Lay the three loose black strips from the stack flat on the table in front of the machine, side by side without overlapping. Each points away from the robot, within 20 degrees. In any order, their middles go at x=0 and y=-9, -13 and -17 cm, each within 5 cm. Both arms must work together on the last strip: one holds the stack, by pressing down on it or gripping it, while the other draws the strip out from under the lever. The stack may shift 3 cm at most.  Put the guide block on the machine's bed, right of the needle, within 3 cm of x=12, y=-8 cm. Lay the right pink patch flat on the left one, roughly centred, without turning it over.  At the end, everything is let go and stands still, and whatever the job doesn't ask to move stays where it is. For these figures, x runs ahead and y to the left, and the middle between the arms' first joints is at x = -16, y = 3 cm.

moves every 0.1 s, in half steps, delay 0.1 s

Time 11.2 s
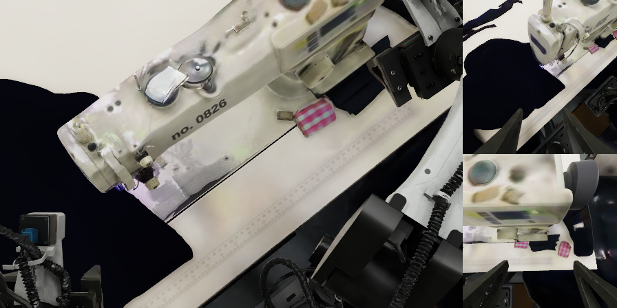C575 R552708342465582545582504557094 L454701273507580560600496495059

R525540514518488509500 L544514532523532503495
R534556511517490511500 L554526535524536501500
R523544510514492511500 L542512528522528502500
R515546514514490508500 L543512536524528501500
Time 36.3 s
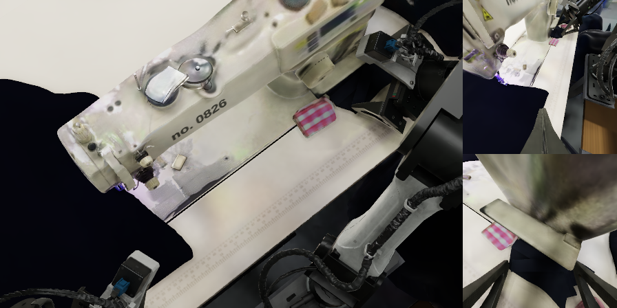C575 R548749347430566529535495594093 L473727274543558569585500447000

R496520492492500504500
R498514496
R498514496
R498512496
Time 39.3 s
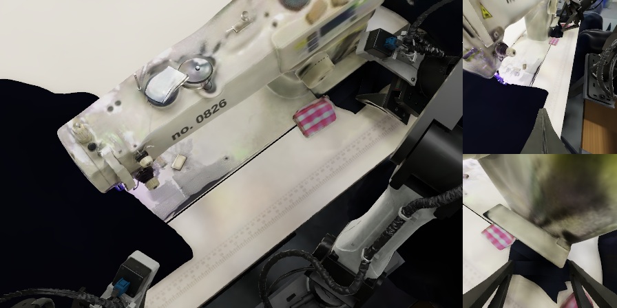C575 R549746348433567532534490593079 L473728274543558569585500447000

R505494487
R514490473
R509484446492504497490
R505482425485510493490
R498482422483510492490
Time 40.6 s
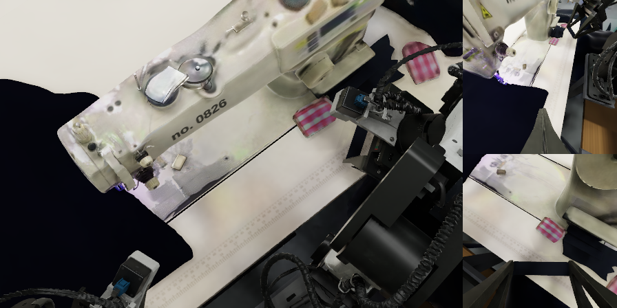C575 R541741321445580522534497594079 L473728274543558569585500447000

R456510456487468477490
R453516456488460476490
R456516458491460475490
R463516463494460475490
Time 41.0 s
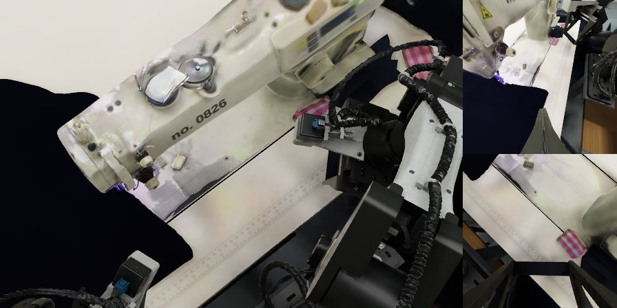C575 R532741315451586509512497599079 L473728274543558569585500447000

R466516469495460474490
R471516472499460472490
R474516475501460473490
R478516476505460474490
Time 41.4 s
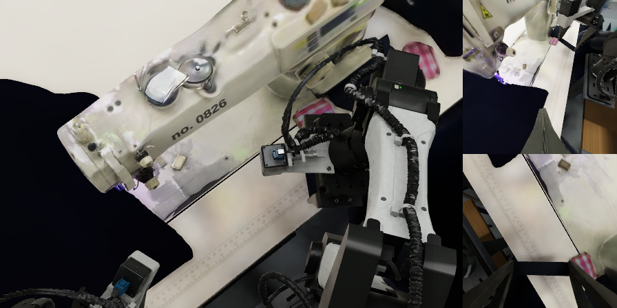C575 R523743308462592495482497598079 L473728274543558569585500447000

R480516480508462473490
R481520488511464476490
R482524496514470478490
R489524507515478484490
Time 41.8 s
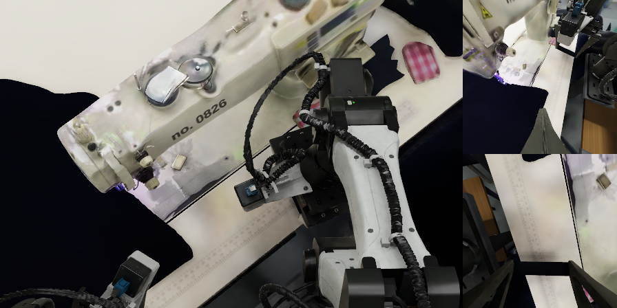C575 R518745303473596489457498590079 L473728274543558569585500447000

R491522518514488488490
R492518527516496492490
R491518528515498494490
R492520527514498495490
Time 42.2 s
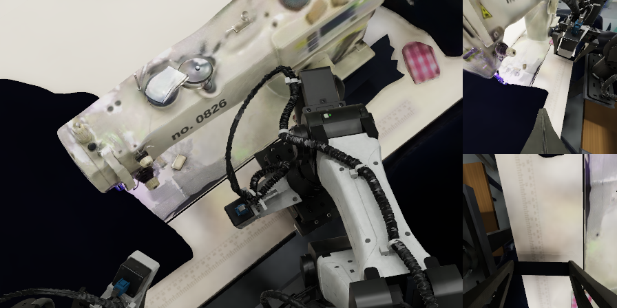C575 R517747301477597489450498587079 L473728274543558569585500447000

R491518528514498498490
R489518527514498498490
R490514525512500497490
R493510525510502497490
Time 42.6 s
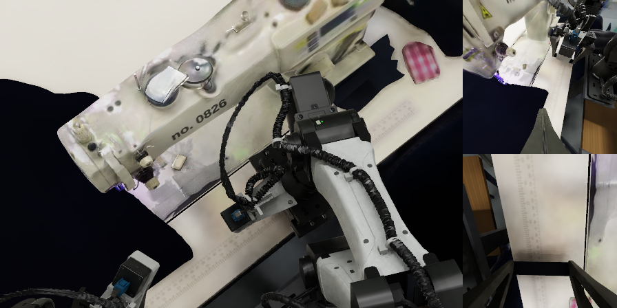C575 R515750301477597491447496585079 L473728274543558569585500447000

R496508528510504497490
R499506524510504497490
R500506523507504498490
R500506523507504498490
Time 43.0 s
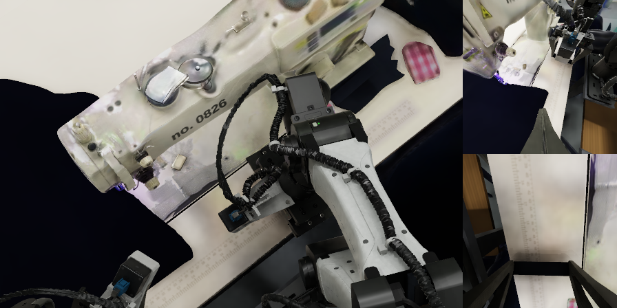C575 R515750302477597492447494585079 L473728274543558569585500447000

R500506520507502498490
R499504514
R499502507
R500502503500500500514
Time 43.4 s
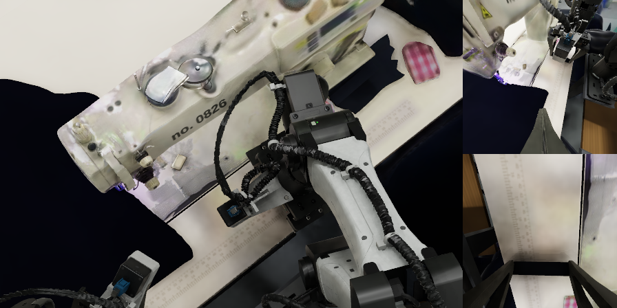C575 R515751305478597496448492585079 L473728274543558569585500447000

R501502498498500499509
R500500497497500500506
hold
hold
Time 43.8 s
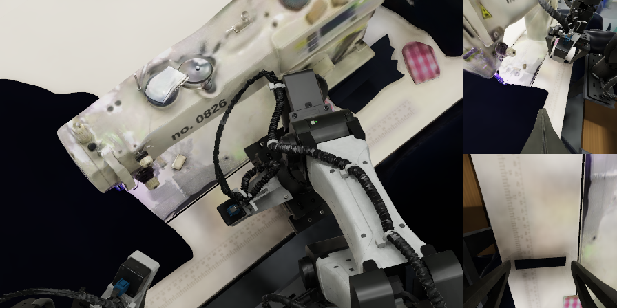C575 R515751305479598496448492585088 L473728274543558569585500447000

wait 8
R497482510515500504505
R493464522529500508505
R505460526524512511500
R520468523510522513500
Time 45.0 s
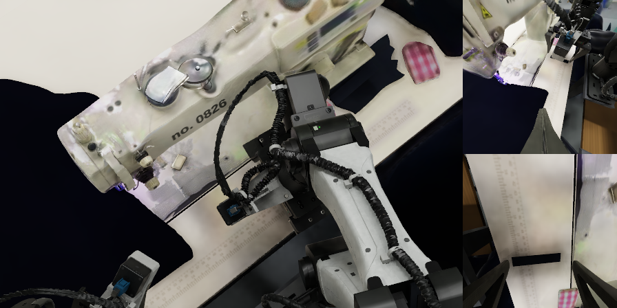C575 R514748307477597503449485585092 L473728274543558569585500447000

R531484512489532514500
R530484513482534519500
R524484511482534524500
R523484510482534526500
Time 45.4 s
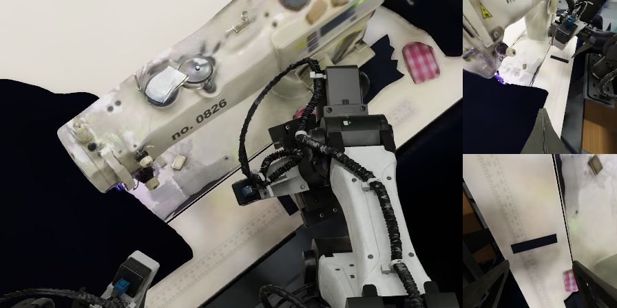C575 R521747309473596505468486594092 L473728274543558569585500447000

R521482509485534529500
R520480510488534531500
R519480512491534534500
R517480514494534533500
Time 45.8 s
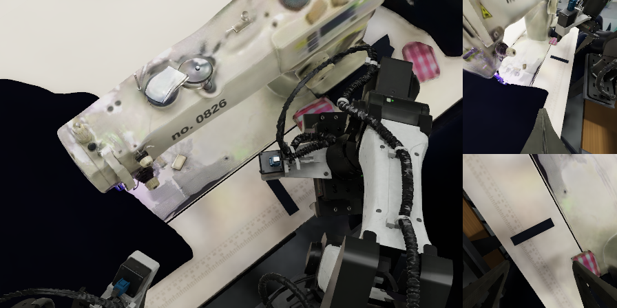C575 R527746310463593502492494600092 L473728274543558569585500447000

R518478519497536533500
R517478524500538533500
R519480530503540532500
R519482535505540532500
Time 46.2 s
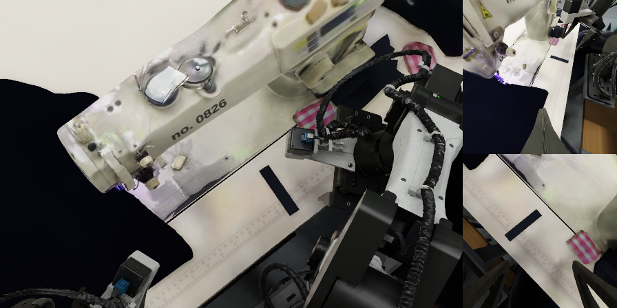C575 R532745313452587509515499599092 L473728274543558569585500447000

R520482543509542530500
R523484551512544530500
R528486565516548528500
R532488576519548525500
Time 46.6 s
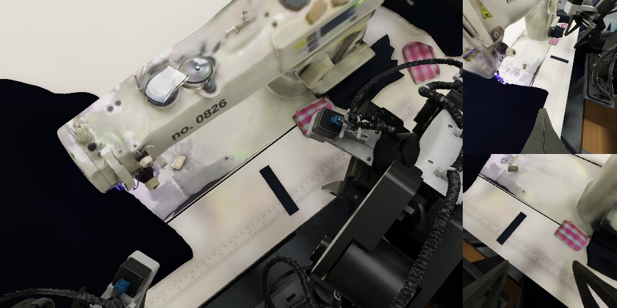C575 R536745316443580520537503593092 L473728274543558569585500447000

R537490590523550523500
R542492599526552523500
R540498605526546518500
R535500601526540515500
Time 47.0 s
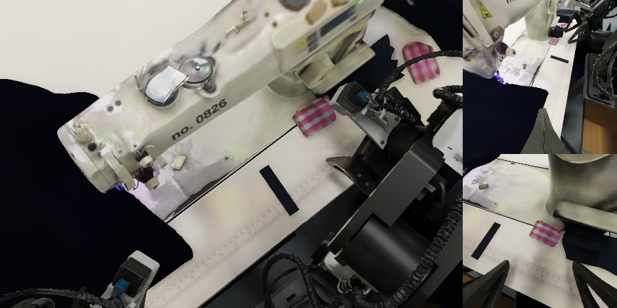C575 R540746326443573538557503582092 L473728274543558569585500447000

R528500591524532511500
R518498565521522509500
R505496555519514508500
R500496548517510508500
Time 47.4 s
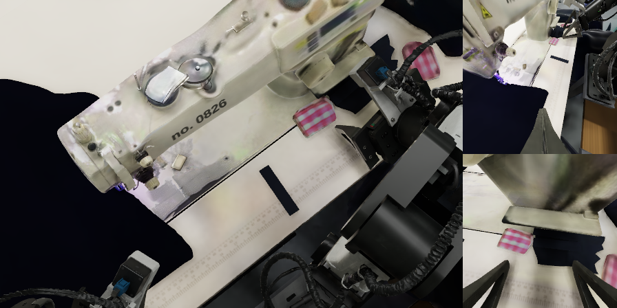C575 R545747336448568552570499572092 L473728274543558569585500447000

R496496548517508508500
R495496542517508508500
R494496536515506507500
R496494535515506507500
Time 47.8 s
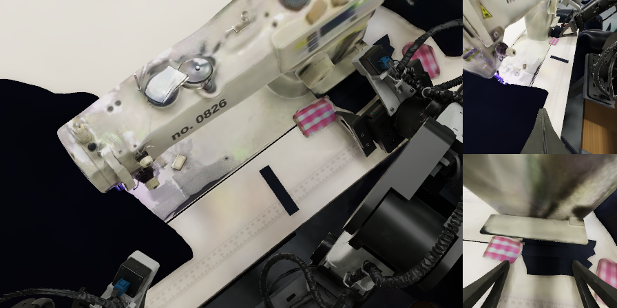C575 R546748341450566556573498568092 L473728274543558569585500447000

R496494535515504504500
R495494532513504505500
R493494528513502505500
R494494521512500504500
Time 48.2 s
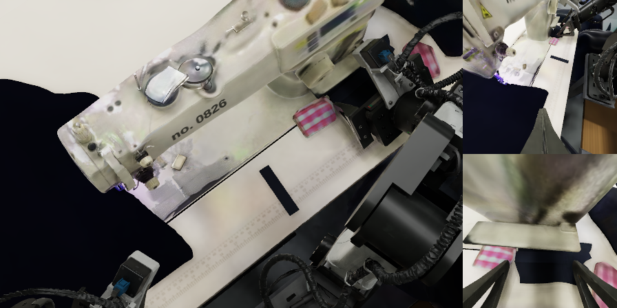C575 R546749345451564559575497566092 L473728274543558569585500447000

R493492515512500504500
R493492512510498503500
R491492511510498503500
R491492511510496503500
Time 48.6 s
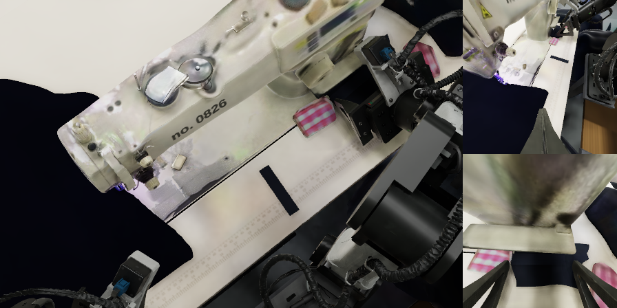C575 R546749346452563561576496565092 L473728274543558569585500447000

R491494508508498503500
R495496506506498502500
R498498503
hold
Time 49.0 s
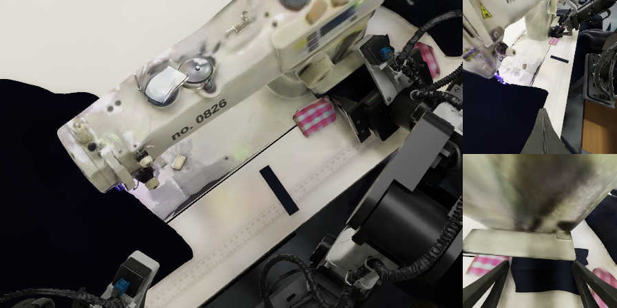C575 R545748347450560562576495565092 L473728274543558569585500447000

hold
hold
hold
R500502500497500500486
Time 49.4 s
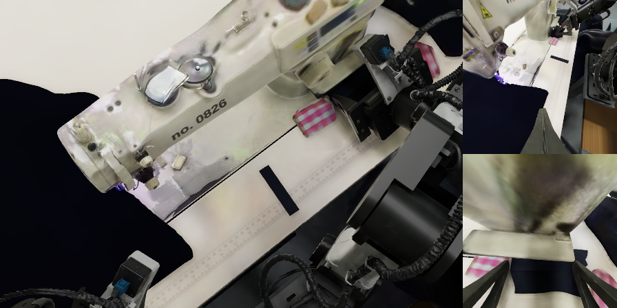C575 R545748347450560563576495565092 L473728274543558569585500447000

R502502501497500500486
R502502501498500499508
R502500501498500499515
R503498502500500500508
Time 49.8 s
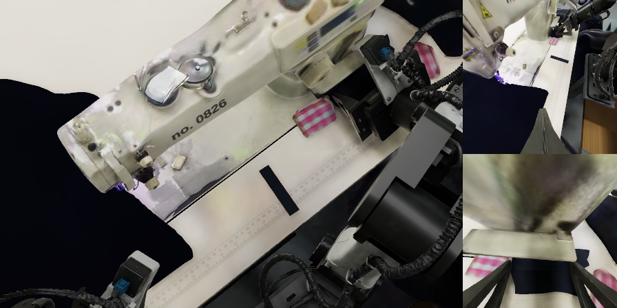C575 R545748347450560562576495565089 L473728274543558569585500447000

hold
R503498502
R503498502
R503498502
R503498505
R503498505
R503498502
hold
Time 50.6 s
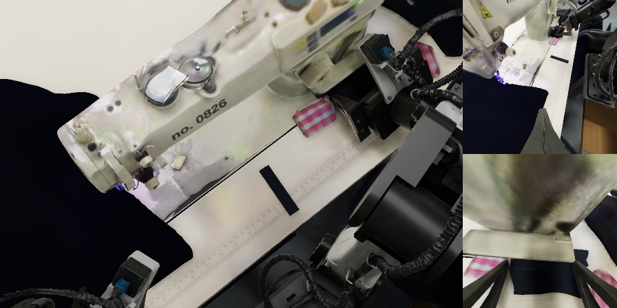C575 R545748347450560562575495565093 L473728274543558569585500447000

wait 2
R500506497497500500500
R497514495495500503500
R495522491492500504500
R493526489491500505500
R495524491491500505500
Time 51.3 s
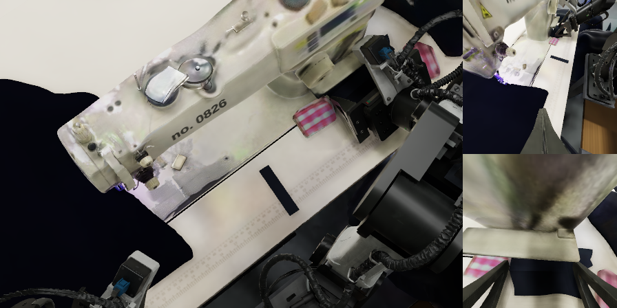C575 R545750347449560561576498566093 L473728274543558569585500447000

R495522491492500504500
R496518492493500502500
R496518489493500502500
R496518489492500501500
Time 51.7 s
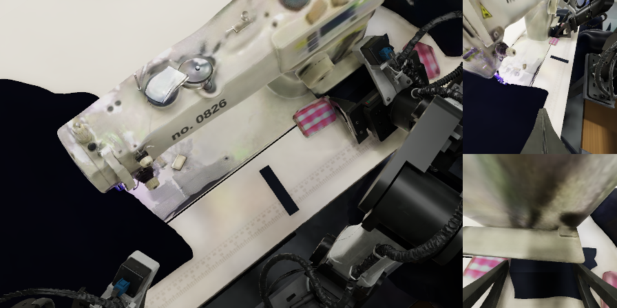C575 R545751347447560560575500566093 L473728274543558569585500447000

R497518488492502501500
R497518488492502501481
R497518488492502501481
R495516486492502501488
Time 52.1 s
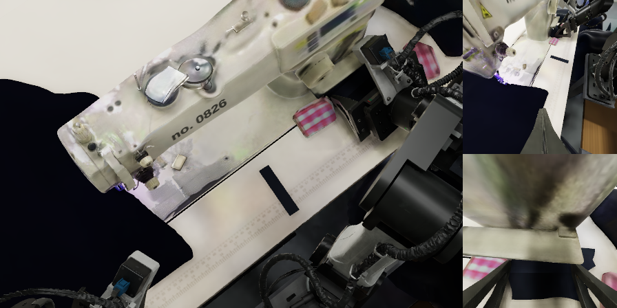C575 R545751347447559561575499566086 L473728274543558569585500447000

R495516486492502501488
R495516486492502501488
R506486489502502494490
R516454495514502485490
R515456494514502485490
R512460497513500487490
R507476498509500492490
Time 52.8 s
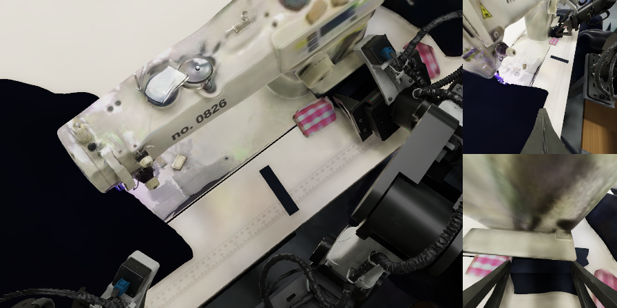C575 R545748347449559562575496566086 L473728274543558569585500447000

R504484498505500494490
R506482499508500493490
R506482499508500493490
R506484499508500493490
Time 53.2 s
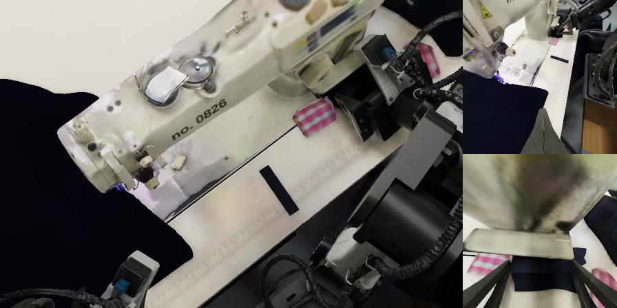C575 R546747347450560562575495566086 L473728274543558569585500447000

R504488501505500497490
R502494501
hold
hold
